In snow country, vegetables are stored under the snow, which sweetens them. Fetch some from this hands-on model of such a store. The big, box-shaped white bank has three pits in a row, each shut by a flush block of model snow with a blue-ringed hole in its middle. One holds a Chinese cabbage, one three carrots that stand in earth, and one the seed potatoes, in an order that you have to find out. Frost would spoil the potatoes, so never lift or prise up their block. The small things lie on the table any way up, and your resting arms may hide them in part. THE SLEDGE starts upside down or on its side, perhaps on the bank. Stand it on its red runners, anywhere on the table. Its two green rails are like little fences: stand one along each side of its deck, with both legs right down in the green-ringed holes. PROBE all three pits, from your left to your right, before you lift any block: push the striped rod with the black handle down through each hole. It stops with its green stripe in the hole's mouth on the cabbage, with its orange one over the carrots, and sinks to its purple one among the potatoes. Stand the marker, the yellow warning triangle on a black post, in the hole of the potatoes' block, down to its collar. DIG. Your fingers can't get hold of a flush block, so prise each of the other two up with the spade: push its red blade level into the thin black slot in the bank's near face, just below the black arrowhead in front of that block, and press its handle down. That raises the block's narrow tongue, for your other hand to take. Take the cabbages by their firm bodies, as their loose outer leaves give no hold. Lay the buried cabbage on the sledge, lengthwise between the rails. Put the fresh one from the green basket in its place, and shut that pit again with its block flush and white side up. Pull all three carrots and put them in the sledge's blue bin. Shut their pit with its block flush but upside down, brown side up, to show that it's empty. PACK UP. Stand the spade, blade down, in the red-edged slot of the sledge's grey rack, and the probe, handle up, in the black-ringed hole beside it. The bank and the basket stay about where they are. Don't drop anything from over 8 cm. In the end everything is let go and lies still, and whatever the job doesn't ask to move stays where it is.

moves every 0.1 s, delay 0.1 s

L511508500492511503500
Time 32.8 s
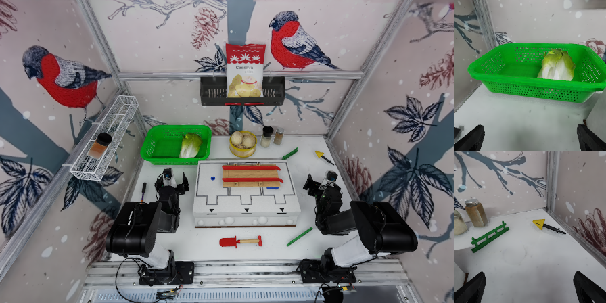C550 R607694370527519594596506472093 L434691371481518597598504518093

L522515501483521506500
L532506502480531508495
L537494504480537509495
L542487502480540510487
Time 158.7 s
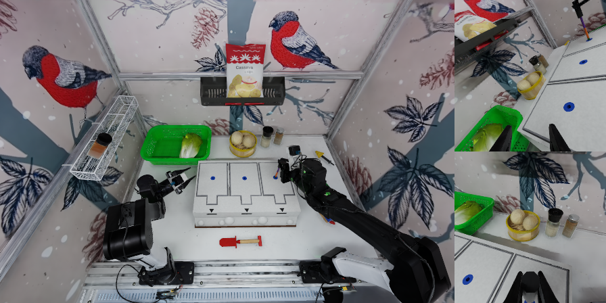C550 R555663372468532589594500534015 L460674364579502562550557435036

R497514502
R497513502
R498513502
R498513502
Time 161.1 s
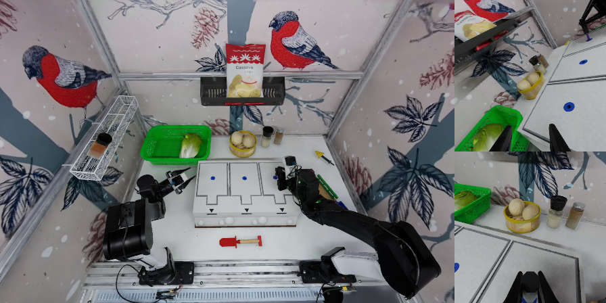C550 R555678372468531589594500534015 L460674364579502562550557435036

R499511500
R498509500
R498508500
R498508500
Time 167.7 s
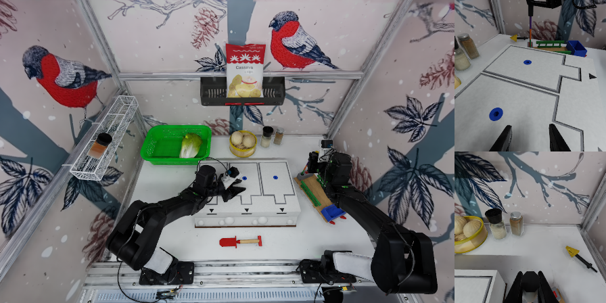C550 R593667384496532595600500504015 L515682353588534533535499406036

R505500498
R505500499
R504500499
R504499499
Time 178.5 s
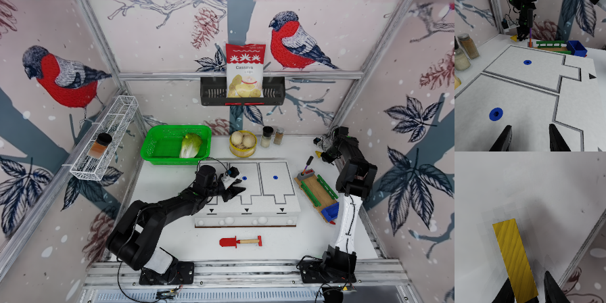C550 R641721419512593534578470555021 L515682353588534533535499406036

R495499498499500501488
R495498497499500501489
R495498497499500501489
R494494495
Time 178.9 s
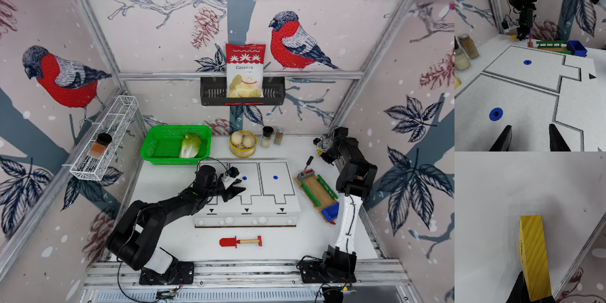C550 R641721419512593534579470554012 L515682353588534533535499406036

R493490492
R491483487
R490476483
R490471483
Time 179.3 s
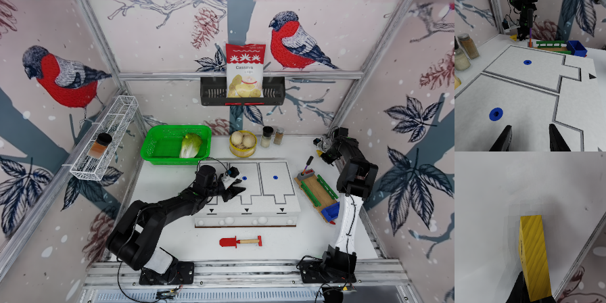C550 R640721416511594533579472554012 L515682353588534533535499406036

R492467486
R494468494
R496470499503499499490
R498473503504499498490
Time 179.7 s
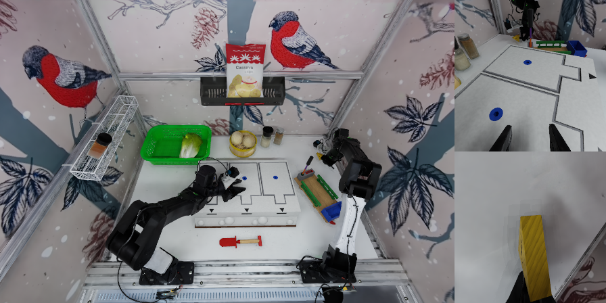C550 R638719412510595529579474555012 L515682353588534533535499406036

R498475503504499499490
R498475504504499498490
R498475504504499498490
R499476504504499499490
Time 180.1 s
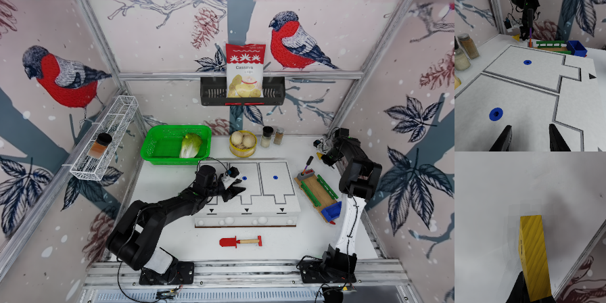C550 R638718412510595529579474555012 L515682353588534533535499406036

R500482503503500499490
R501490502
R501498501
hold
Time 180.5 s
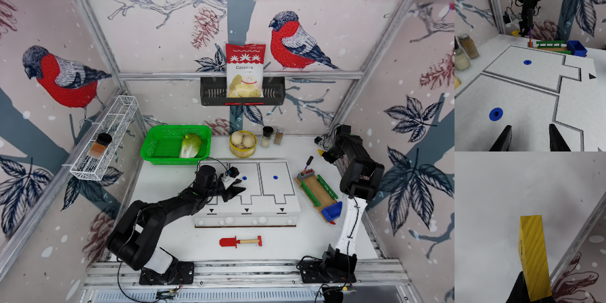C550 R637712412511594532579472555012 L515682353588534533535499406036

R501501501
R501501501
R501502501
R501503500
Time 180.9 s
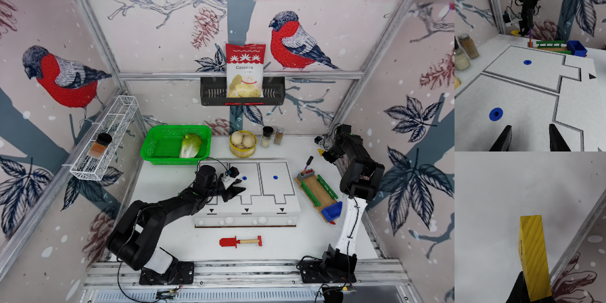C550 R637712413511594533579472555012 L515682353588534533535499406036

R501503500
R501503500
R501503500
R500504499
R500504499
R500504499
R500504499
R500504499
R500504499
R500504499
R489498496499495504490 L506490507501501494500
R477493493499490508490 L512479515503503489500
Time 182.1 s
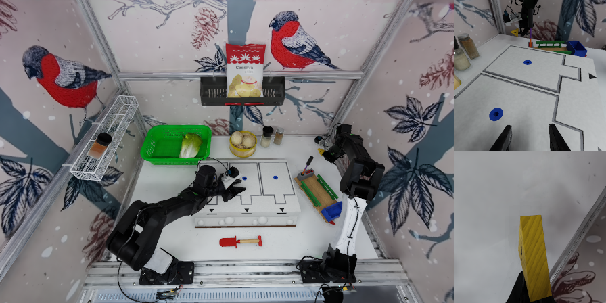C550 R637711413511594533579471555012 L515682353588534533535499406036

R459478490499483513490 L523466528505506482500
R444463487501477517490 L530457538507508477500
R432444486504473520490 L535454545507509475500
R427429487507471521490 L535454548507509474500
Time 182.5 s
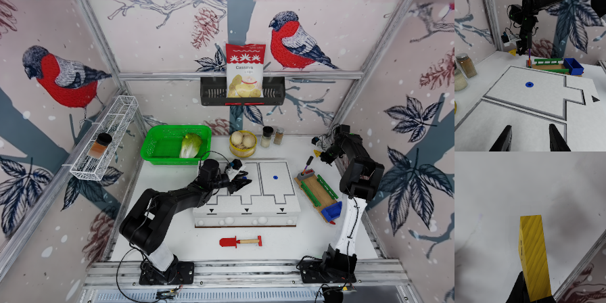C550 R626708410494595531573483567012 L525674363595516527528498404036

R426425486509471522490 L536460545506507477500
R426427484510471522490 L537467541504506481500
R426431479509471523490 L536479529502503488500
R426433476510470523490 L535488521500501493500
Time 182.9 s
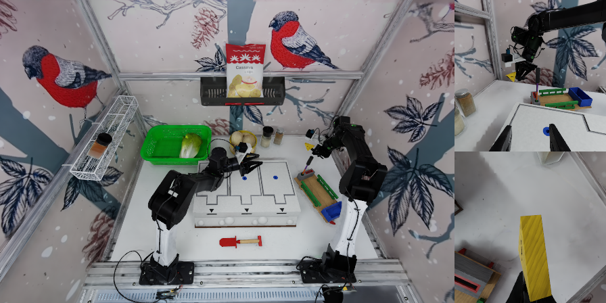C550 R609692408471590533558489581012 L535665377598497522522499402036

R426433474511470523490 L532495509499500496500
R425434470512470524490 L527500507499500498500
R425438464512469525490 L515505508498498499500
R425442460513469526490 L506508510497497500500
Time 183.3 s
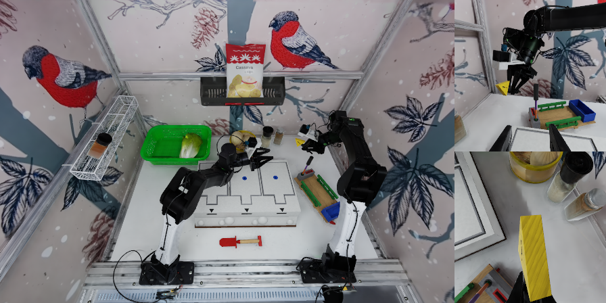C550 R589678403446579529537491593012 L546660378598491517517501401036

R429454457512470525490 L501510509496496501500
R433467455511471524490 L501510509497496501500
R446487461508476520490 L501510509497496501500
R457501468506481517490 L501509508497496501500
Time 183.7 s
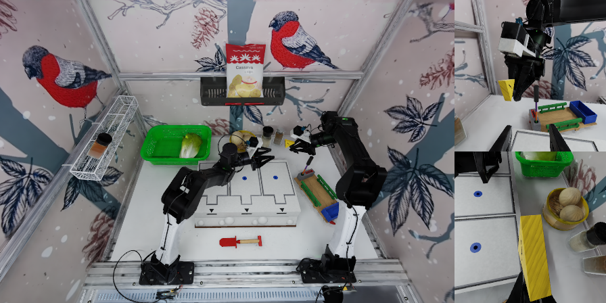C550 R569669392425564516512488599012 L547660379598491517517501401036

R474507479504489512490 L501509507497497501500
R486508486503494508490 L501506505497498501500
R492497492504497506490 L501503502
R494488494505498505490
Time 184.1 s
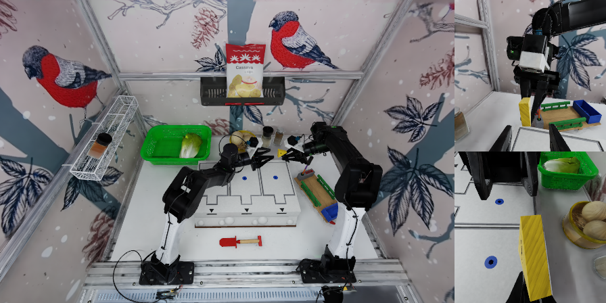C550 R562677386419558506502492600012 L547663381598492520520499402036

R494482495505498505490
R494481494504498505490
R494483494503498505490
R495484494503498505490
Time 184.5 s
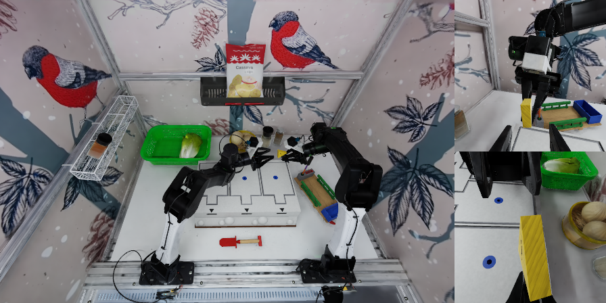C550 R562677386419558507502490599012 L547663381598493521521498402036

R495486494503499504490
R497490495501499503490
R498496496
R499501499
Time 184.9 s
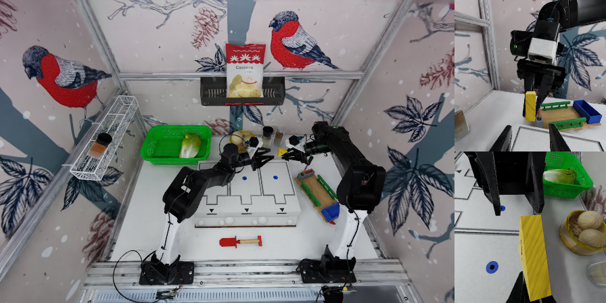C550 R561673385417554508501486599012 L547663381598493521521498402036

R500503500
R500503500
R500503500
R500503501
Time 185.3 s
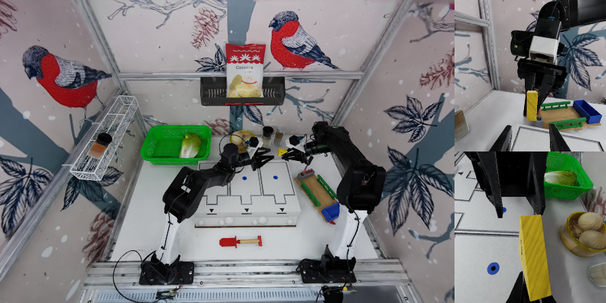C550 R560672384416554508501486599012 L547663381598493521521498402036

R500503501
R500503501
R500503502
R500503502
R501503502
R501503501
R501503501
R501503501
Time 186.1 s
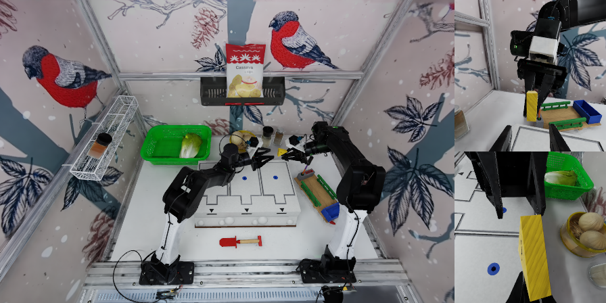C550 R560673384416554508500487599012 L547663381598493521521498402036

R501502501
hold
hold
hold
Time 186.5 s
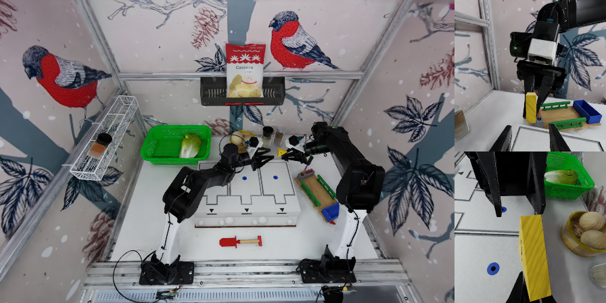C550 R560673385416554507500487599012 L547663381598493521521498402036

hold
L507500503
L515501505499499502500
L521500506
L524505507498499503500
L521514509497498503500
L518518511497497503500
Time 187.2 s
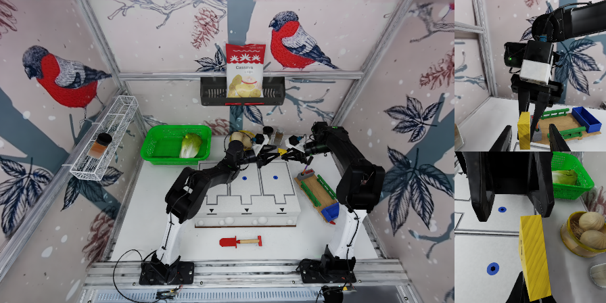C550 R560673385416554507500487599012 L553657380598491518518499402036

L515517511498497503500
L514513510499498502500
L510510508
L505511507
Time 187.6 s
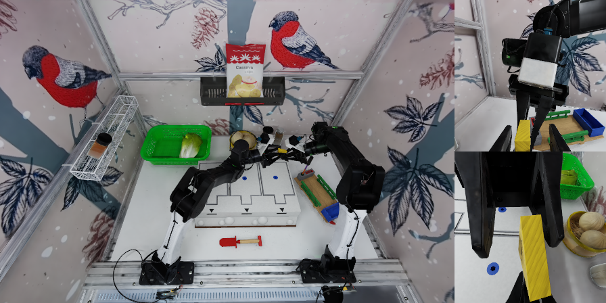C550 R560673385416554507500487599012 L558659381598492518518498402036

L502513507500498502500
L502513507500497502500
L502513507500497502500
L502513507500498502500
L502512505
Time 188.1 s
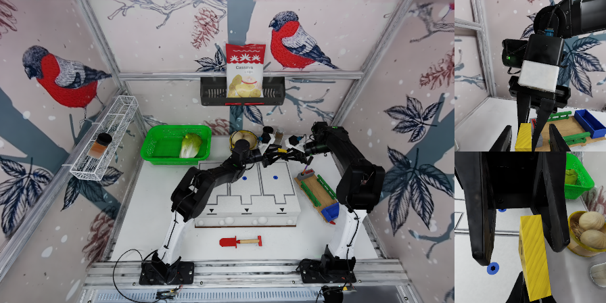C550 R560673385416554507500487599012 L558659382598492519519498402036

L501508503
L500502501500499501464
L499498500500499500464
L499498500500500500483
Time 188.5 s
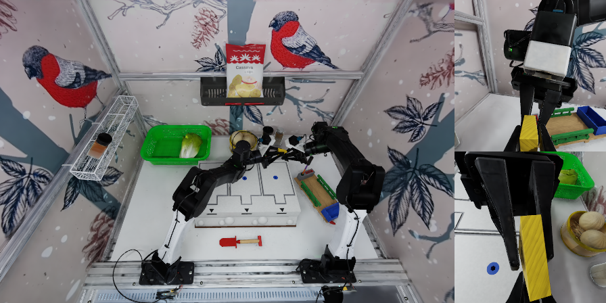C550 R560673385416554507500487599012 L559662383598494520520499402012

L499498500500500500489
L499497500500500500489
L499498500500500500488
L499498500
L499498500
L500498500
L500498500
L500498500
L500498500
L500498500
L500498500
L500498500
hold
L499498500
hold
L499498499
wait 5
R500500500500500500522
R500500500500500500522
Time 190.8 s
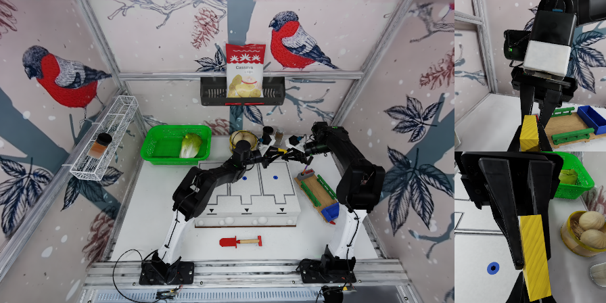C550 R560673385416554507501487599015 L559662383598494520520499402012

R500500500500500500518
L499497499
L500497499
L500497499
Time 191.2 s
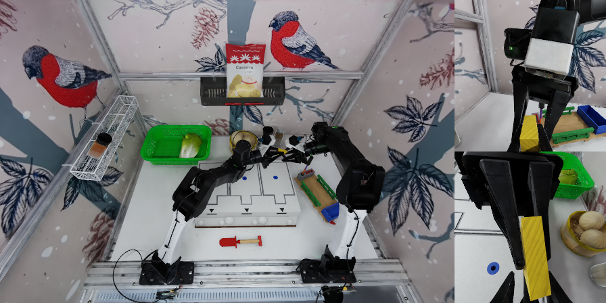C550 R560673385416554507501487599032 L559662383598495520520498402013

R507496495499499500500
R515491490497499500500
R528484491495502499500
R539482494493506498500
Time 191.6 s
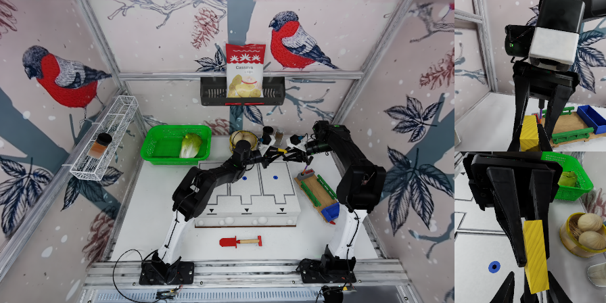C550 R562670384416554508500486599032 L559662383598495520520498402013

R542483488489520496500 L498507501495492508490
R540485480485532494500 L496516503489484517490
R531486466483540493500 L493515497485478525490
R525476466488545492500 L492512490484475531490
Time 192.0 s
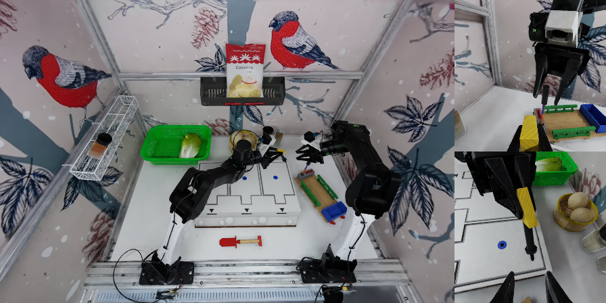C550 R576666380422559519520496598032 L558663383596503528529494404013

R519479464491546493500 L488512483484473533490
R518487466491548494500 L483516482484471535490
R517495469492544496500 L485512482486472532490
R516498472494540497500 L486506482489474528490
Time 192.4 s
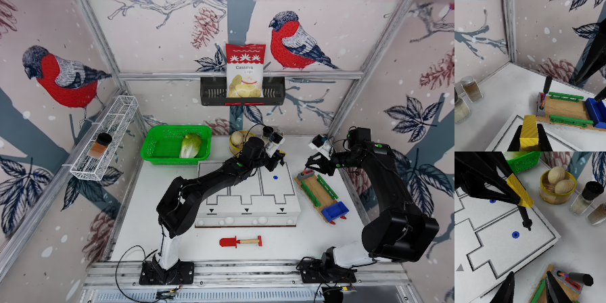C550 R581659364440568542558501581032 L557658376583530547551494415013

R510499479497529498500 L492512487493482519490
R505500483499520498500 L496519493496489510490
R504501494500512499500 L497529499497494506490
R503503500500507499500 L498533501498497504490
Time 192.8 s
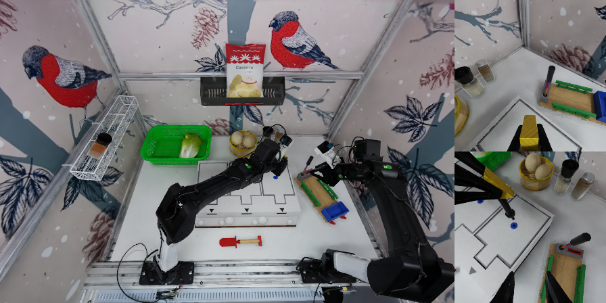C550 R583657355455571554578501563032 L557658370569544557564500423012

R503503504501504500500 L499531502498498503490
R501503504 L500526503498499502490
R501502504 L502516503
R501502503 L503512504
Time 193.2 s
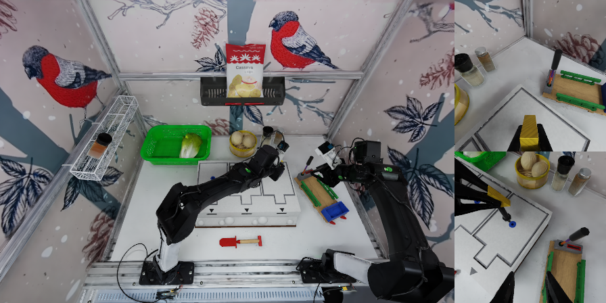C550 R584658355457572555580502560032 L555665370566548557565500424013

R500500503 L503510503
R500499502 L502511503
R500498501 L502512503
L502512503
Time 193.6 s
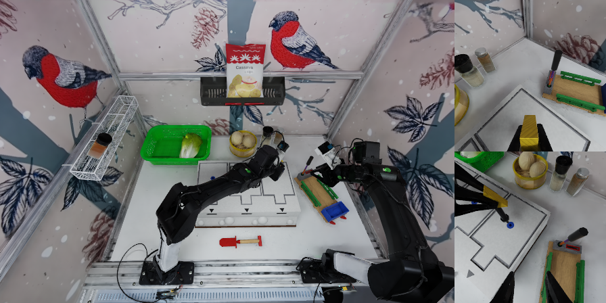C550 R584658356458571556581501559032 L555665370567547558565500424013

L502511503
L502511503
L502511502
L502509501
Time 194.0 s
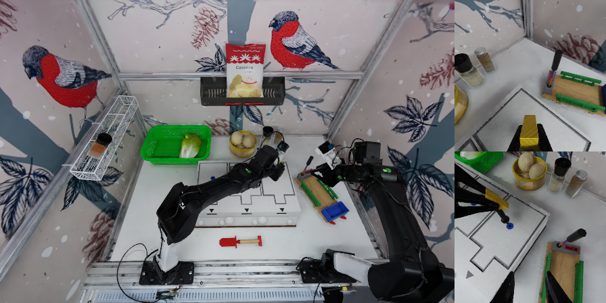C550 R584658356458570557581501559032 L556667370566548557565500424013

L501503500
hold
L500498500
hold
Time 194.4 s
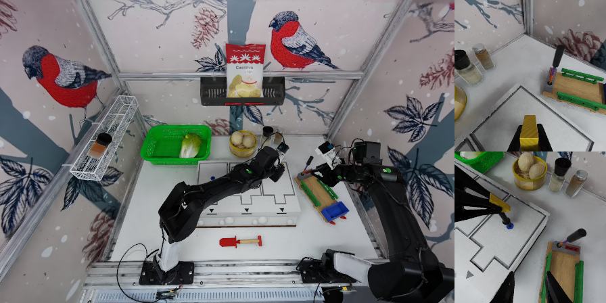C550 R584658356458570557581501559032 L556668370566549557566500424013

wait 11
L498501502
L497504504
L498505503500499500490
L499507501
L499508501
L499508501
L498509500
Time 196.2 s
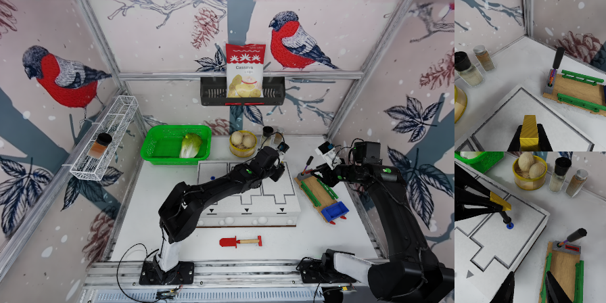C550 R584658356458571557581501559032 L556668370566548558566500425013

L498509500
L498509500
L498507500
L499504501
